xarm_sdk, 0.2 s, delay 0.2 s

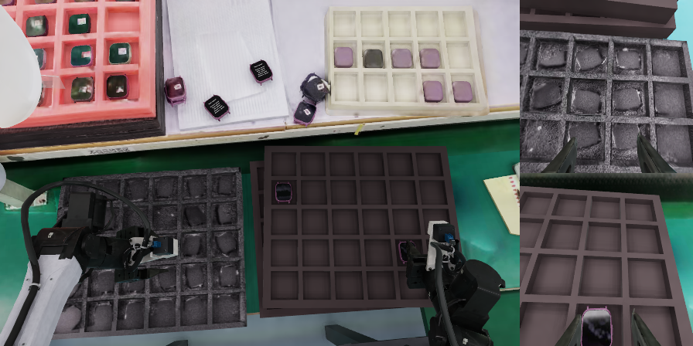R 244 -366 117, 75 -8 -66, -6 -100 6, 44. L 269 177 115, -5 -62 -79, -100 0 6, 53. Camera 175 -21 949, 30 -3 -95, -9 -100 0
right.set_servo_cartesian([243.7, -365.9, 117.4, 175.0, -48.8, 0.5])
right.set_gripper_position(403)
left.set_servo_cartesian([269.3, 176.5, 114.5, 175.7, -37.9, -87.3])
left.set_gripper_position(490)

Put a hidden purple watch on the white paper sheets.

right.set_servo_cartesian([239.3, -361.5, 102.7, 176.8, -47.0, -0.9])
right.set_gripper_position(391)
left.set_servo_cartesian([270.8, 171.9, 125.8, 178.2, -38.9, -89.4])
left.set_gripper_position(500)
